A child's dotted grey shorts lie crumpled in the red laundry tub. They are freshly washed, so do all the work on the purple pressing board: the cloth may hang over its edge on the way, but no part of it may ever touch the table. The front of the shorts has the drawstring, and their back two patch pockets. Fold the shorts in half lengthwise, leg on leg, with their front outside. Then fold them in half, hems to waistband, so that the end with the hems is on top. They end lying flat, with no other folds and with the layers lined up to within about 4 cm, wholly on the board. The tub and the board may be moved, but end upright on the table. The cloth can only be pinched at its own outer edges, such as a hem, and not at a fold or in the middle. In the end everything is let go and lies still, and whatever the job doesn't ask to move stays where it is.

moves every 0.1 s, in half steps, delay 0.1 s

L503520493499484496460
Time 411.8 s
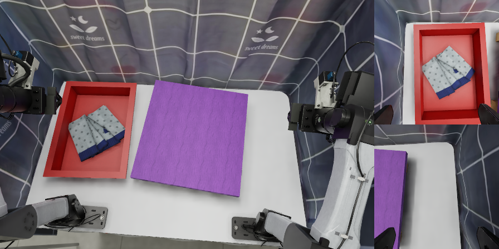C566 R584655327506588547599499490093 L405654339503587548600500495093

L506538487499466492460
L509556478498444486468
L507558470499428484486
L503562467501418484493
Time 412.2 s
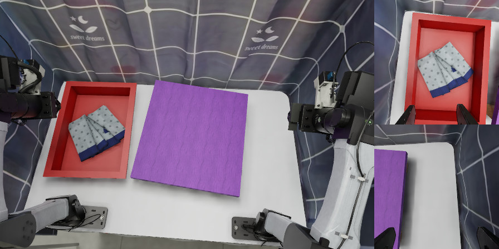C566 R584655327506588547599499490093 L407663337500589545599495510043

L499566470501412484500
L497566470501410484500
L497566472501408484500
L497566472503406483500
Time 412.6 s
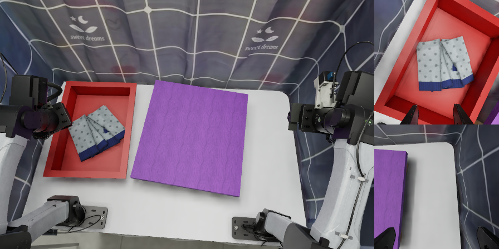C566 R584655327506588547599499490093 L410677332491592538588489547039

L498566474505406483500
L498566474506406485500
L500566476506406485500
L500566476506408485500
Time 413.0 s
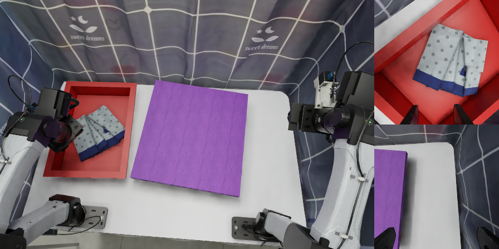C566 R584655327506588547599499490093 L412692326482595527554486583039

L502570477503408483500
L504574477501408484500
L506576477501410484500
L507562479502422488500
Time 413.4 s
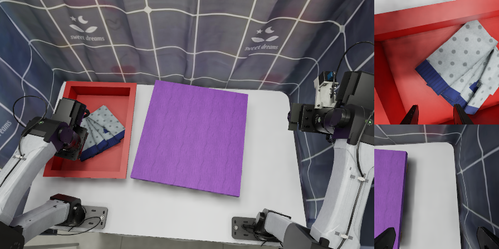C566 R584655327506588547599499490093 L413705321480596517512485598039

L507548483502436489500
L507526493505458491500
L506512497503476495500
L504504501504488497500
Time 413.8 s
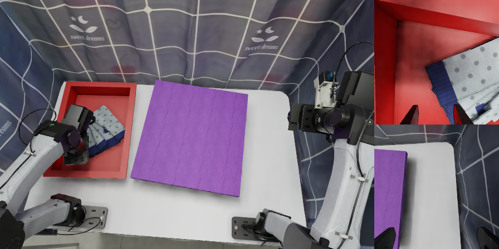C566 R584655327506588547599499490093 L413711319479597512486485598039

L505502503
L504502501
L504502501
hold
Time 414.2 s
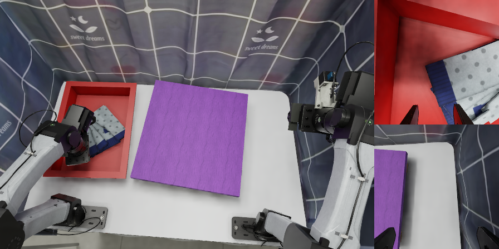C566 R584655327506588547599499490093 L413711319479597513484484597039

hold
hold
hold
L503518508500502500500
L509534515500504500500
